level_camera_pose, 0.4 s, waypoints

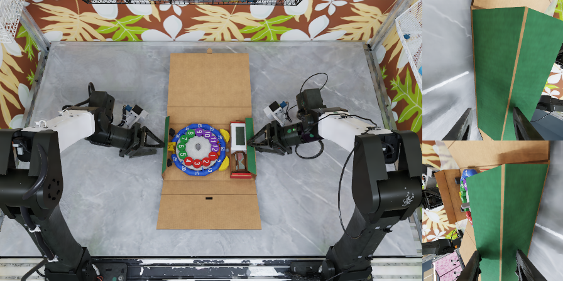R 128 801 348, -82 57 0, 57 82 -1, 42. L -153 809 343, 81 59 -2, 59 -81 5, 42. Camera 854, 0 91 41, 100 0 0
R532700337418557500557582499042 L462702336581559498559419505042

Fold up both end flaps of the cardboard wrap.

R532702337418557500557582500042 L468702337582557500557418501042
